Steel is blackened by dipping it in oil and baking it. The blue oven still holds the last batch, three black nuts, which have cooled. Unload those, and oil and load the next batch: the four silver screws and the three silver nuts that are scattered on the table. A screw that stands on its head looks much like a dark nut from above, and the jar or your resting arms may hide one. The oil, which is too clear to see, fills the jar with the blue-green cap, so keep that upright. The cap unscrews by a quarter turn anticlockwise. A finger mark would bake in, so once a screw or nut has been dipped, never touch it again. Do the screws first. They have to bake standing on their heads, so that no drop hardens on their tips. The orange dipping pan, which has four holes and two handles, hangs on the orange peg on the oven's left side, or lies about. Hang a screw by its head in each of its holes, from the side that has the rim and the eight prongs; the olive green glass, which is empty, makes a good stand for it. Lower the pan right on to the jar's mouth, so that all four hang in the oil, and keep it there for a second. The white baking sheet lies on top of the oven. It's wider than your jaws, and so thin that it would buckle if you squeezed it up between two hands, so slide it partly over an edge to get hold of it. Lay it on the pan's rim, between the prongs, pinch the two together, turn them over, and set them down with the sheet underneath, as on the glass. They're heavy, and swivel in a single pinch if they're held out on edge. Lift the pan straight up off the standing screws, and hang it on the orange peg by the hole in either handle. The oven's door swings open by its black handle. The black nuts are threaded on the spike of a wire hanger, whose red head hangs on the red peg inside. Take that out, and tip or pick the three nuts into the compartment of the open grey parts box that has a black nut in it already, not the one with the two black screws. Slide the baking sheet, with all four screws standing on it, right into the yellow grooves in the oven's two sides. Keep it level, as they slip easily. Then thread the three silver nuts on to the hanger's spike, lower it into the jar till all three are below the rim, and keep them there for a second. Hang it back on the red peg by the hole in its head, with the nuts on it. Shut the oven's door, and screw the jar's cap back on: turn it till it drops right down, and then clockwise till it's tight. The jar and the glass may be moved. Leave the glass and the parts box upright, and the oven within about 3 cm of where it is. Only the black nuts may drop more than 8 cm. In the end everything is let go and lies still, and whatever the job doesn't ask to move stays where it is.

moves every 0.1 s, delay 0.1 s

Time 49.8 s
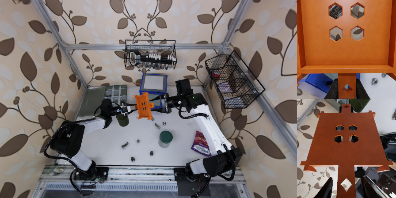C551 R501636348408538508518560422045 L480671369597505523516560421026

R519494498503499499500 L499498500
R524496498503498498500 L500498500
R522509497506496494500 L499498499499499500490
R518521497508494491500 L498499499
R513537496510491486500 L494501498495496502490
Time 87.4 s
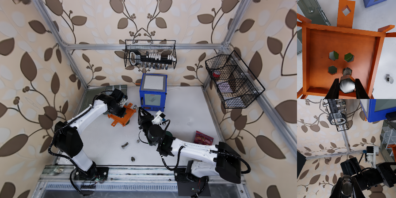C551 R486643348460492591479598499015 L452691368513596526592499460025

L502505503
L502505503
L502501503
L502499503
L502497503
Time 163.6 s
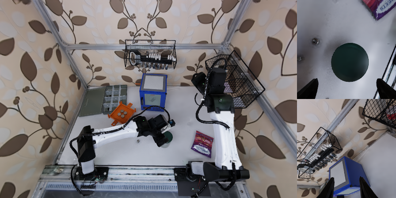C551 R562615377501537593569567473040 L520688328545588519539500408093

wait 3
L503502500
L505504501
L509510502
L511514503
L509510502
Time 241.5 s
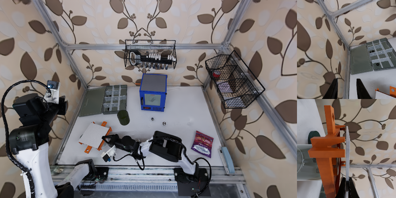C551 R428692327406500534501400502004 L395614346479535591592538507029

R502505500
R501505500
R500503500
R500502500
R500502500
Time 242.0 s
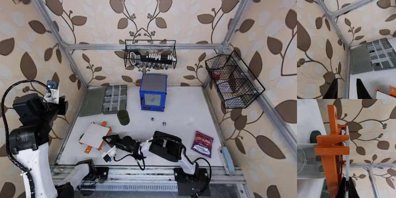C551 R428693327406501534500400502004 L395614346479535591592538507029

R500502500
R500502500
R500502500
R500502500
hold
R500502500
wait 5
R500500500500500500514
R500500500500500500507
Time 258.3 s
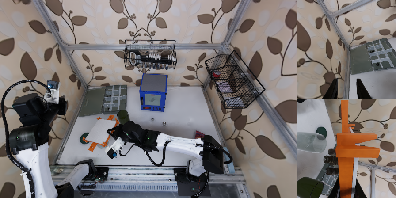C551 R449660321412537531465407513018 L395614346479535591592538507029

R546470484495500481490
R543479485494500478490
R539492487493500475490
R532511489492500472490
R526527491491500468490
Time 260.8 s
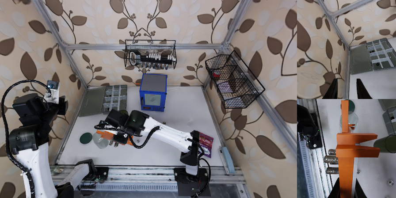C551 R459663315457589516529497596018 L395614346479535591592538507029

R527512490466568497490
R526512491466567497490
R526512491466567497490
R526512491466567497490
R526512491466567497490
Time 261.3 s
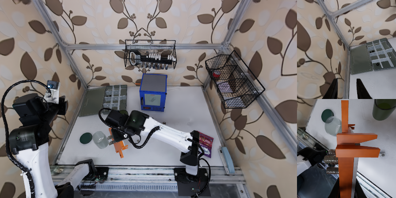C551 R458662314457589514584534543018 L395614346479535591592538507029

R526512491466567497490
R525510491475549496490
R525508491483531495490
R524503492491516498490
R523498492497508502490
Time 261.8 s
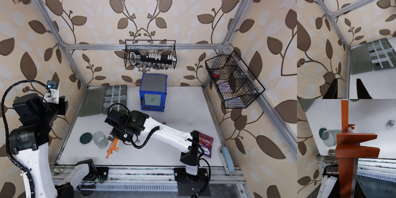C551 R457663316456589514585546476018 L395614346479535591592538507029

R522489492501504508490
R520478493503502514490
R515472494505502517490
R510472496505501519490
R506474498506501519490
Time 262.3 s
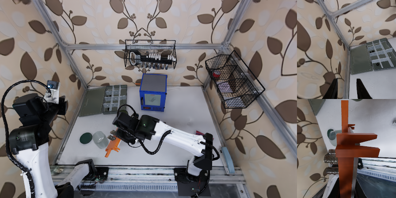C551 R460657314441578519574562475018 L395614346479535591592538507029

R504477498506501519490
R502478500506501520490
R499476501506500521490
R489479504507500523490
R479482507508500524490
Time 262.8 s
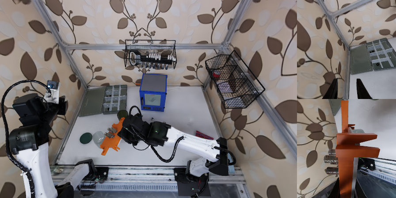C551 R460654314426563524560577479018 L395614346479535591592538507029

R468489510508500524490
R462493513509500524490
R465491513508500521490
R461494515508500521490
R459497515508500521490
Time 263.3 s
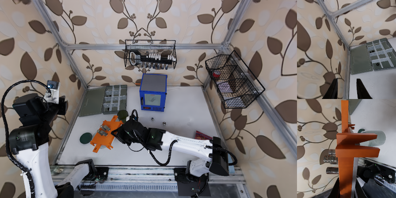C551 R448658318413542528540591486018 L395614346479535591592538507029

R463496513508500520490
R463496513508500520490
R462493514509500522490
R466488513509500521490
R467492512509500521490
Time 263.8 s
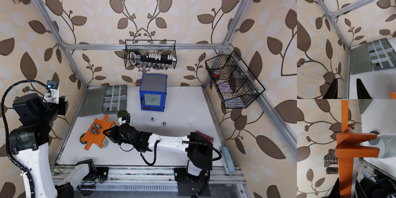C551 R434666323408525529524597492018 L395614346479535591592538507029

R470496511509500521490
R479491508508500518490
R487496506507500514490
R494496503506500512490
R495496503506500511490
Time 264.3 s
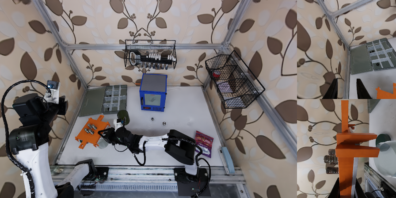C551 R426674326405512530512599496018 L395614346479535591592538507029

R497501502505500509490
R499503502504500506490
R500502501504500505490
R500499501503500505490
R500497501504500505490
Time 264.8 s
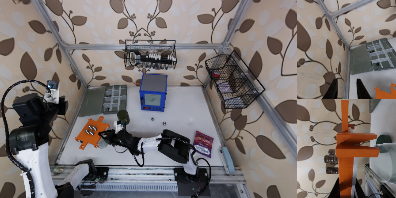C551 R425679326405508530508600497018 L395614346479535591592538507029

R501497501503500504490
R501499501503500504490
R501500502503500503490
R500499502503500503490
R500497502503500503490
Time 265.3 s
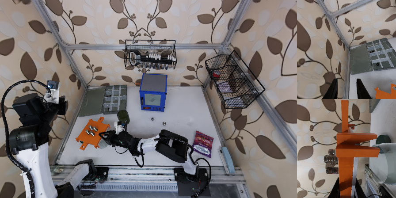C551 R425681326405507530506600498018 L395614346479535591592538507029

R501494502503500503490
R501492502503500503490
R501492502503500503490
R501493502503500502490
R501493502503501502490
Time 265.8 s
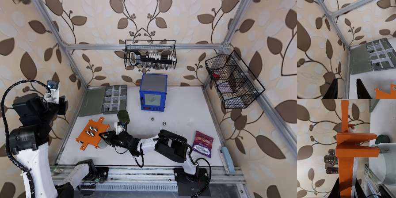C551 R425681326405506530506600498018 L395614346479535591592538507029

R501493501502501502490
R501493500
R501493500
R500493500501500503490
R500492500501500503490
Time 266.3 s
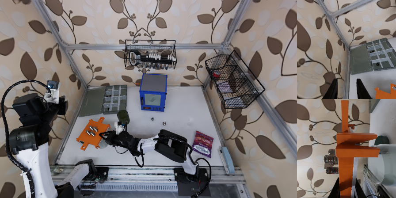C551 R425682326405506530507600499018 L395614346479535591592538507029

R500492501501500503490
R500492500501500503490
R501494500501500503490
R501497500501500503490
R503503499501500503490
R504509499501500503490
R504516499
R504520499
R503516499
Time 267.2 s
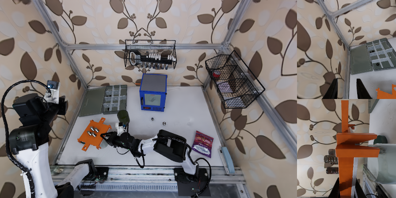C551 R427686325405505530505600500018 L395614346479535591592538507029

R502512500
R501507500501500503490
R500502500501500504490
R500504500501500503490
R500506500
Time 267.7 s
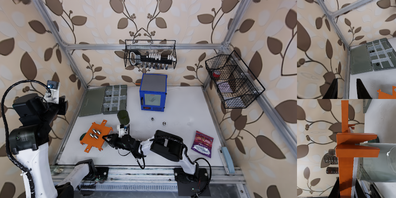C551 R427690325405506530506600499018 L395614346479535591592538507029

R500508501
R500510500
R501511500
R501510500
R501507500
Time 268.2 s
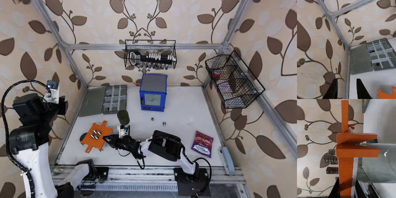C551 R427693325405505530506600500018 L395614346479535591592538507029

R500503501
hold
hold
R500502501
R500502500
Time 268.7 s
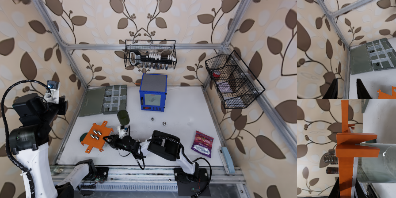C551 R427694325405505530505600500018 L395614346479535591592538507029

hold
hold
hold
hold
hold
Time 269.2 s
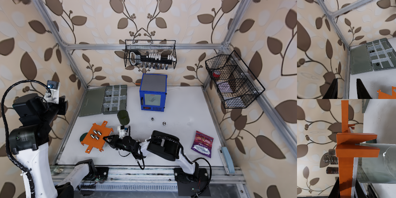C551 R427694325405504530504600500018 L395614346479535591592538507029

hold
R500500500500500500540 L502506500498500499516
R500500500500500500540 L504511501496501499516
R501503500500500499531 L510525501491502497509
R500517500498500493500 L514540502486503495500
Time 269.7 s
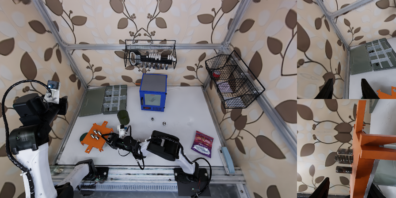C551 R427689325405497530497600502057 L396615346480535591592538506045

R500518500497500493500 L511538500487501496500
R500518500497500493500 L509541499485500495500
R500518500497500493500 L510542498484500495500
R500517500497500493500 L512546498483500495500
R501517500498500493500 L514552499481501495500
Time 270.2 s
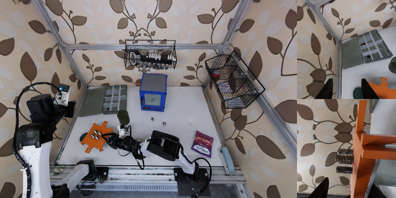C551 R427689325405497530497600502058 L402626348487549587594533495045

R502516500498500494500 L514554499480501495500
R502514500498500494500 L513551499480500495500
R505512499498500496500 L514551498480500495500
R507510497498500496500 L514551498480501495500
R509509496499500497500 L513550496480501495500
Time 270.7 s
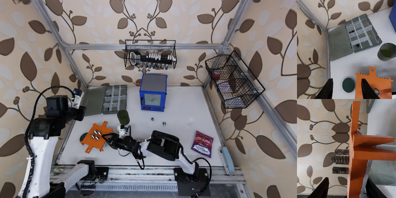C551 R428692325405500530501600501058 L409643349495566575595525484045

R511507496 L514550496480501495500
R513502496 L518550495480502494500
R513498496 L519550494481503494500
R514494495 L519551494480503494500
R515493495 L519548493480503494500
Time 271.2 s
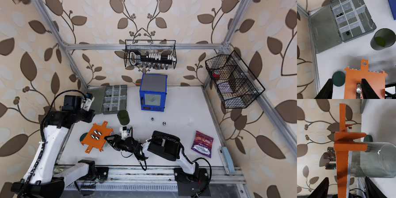C551 R431696324405504530505600500058 L414660351501581559596517476045

R515493495 L519546494481503494500
R515488496 L519548494481503494500
R514483498 L520548494481503493500
R513480498500499502500 L519545495482503494500
R510472502500497501500 L514531495487502495500
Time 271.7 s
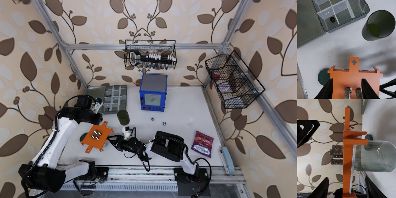C551 R436691323405502531502600501058 L421679351509592538595504469045

R508471503499496499500 L509518493491501497500
R507473504499495497500 L505508492495500498500
R504485500498496496500 L503507491495500499500
R502493501498495496500 L502507491495500499500
R501496502498494496500 L502507491495500499500
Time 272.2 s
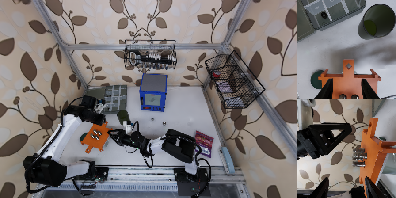C551 R439679326404500529500600502058 L423681352511593535595501468045

R502493504498494497500 L502507491495500499500
R502488504499494498500 L501506492495500500500
R501486500499494499500 L500505493496500500500
R500489499499494499500 L499503495
R500491499499495499500 L499502497
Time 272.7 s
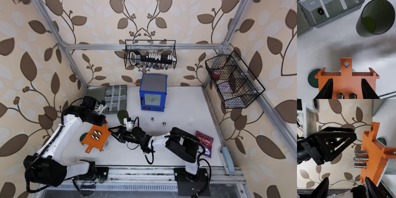C551 R441677329403502526502600501058 L424683350512594532595499468045

R500492500499495499500
R501490500499496499500
R500491499499496500500
R500492497499497500500
R499495497
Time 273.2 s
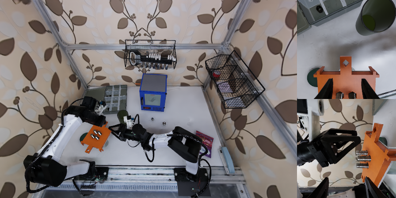C551 R441675330403503523503600500058 L424683349512594530595498468045

R499496497
R499495497
R499494497
R499494498
R500496498
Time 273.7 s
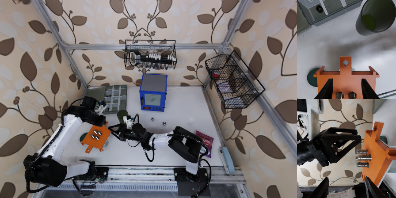C551 R441674330402503521503600500058 L424683349512594530595498468045

hold
hold
R500502500
hold
hold
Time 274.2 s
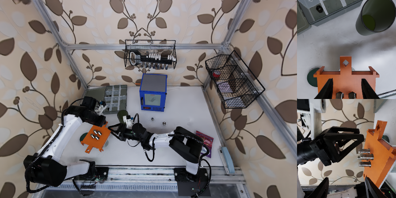C551 R441673330402503521503600499058 L424683349512594530595498468045

L500504502
L500508503
L500515506501500499500
L501518509501500498500
L501514510
L501512512503500498500
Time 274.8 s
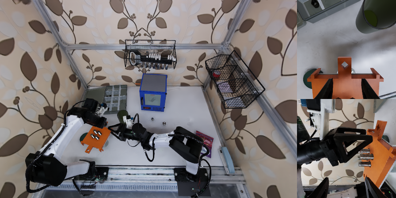C551 R441673330402503521503600499058 L424690349513595527595497468045

L501509512504500499500
L501509511503500499500
L500508510503500499500
L500507510503500499500
L500506509503500499500
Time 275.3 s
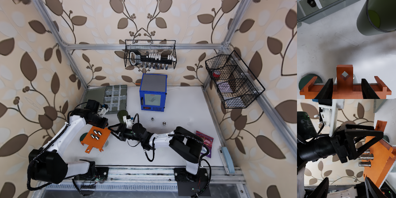C551 R441673330402503521503600499058 L424694351513595528595496468045

L500506509
L501506509
L500503507
L500501506
L500499505
